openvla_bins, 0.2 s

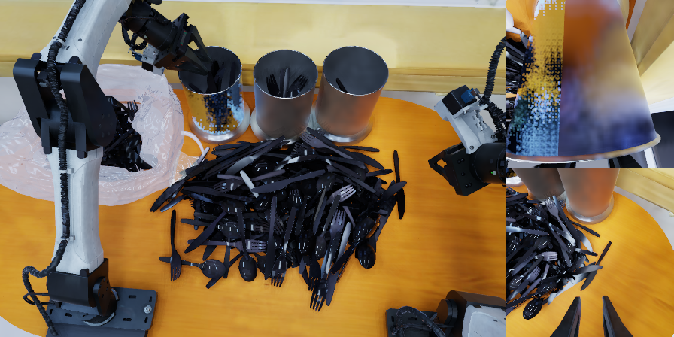R 316 -14 610, -22 -6 97, 90 -40 18, 22. L -100 -213 747, 70 40 60, 17 -90 40, 28. Camera 729, -3 -47 -88

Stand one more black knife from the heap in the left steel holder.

128 128 128 128 128 128 62 121 133 113 155 131 151 75
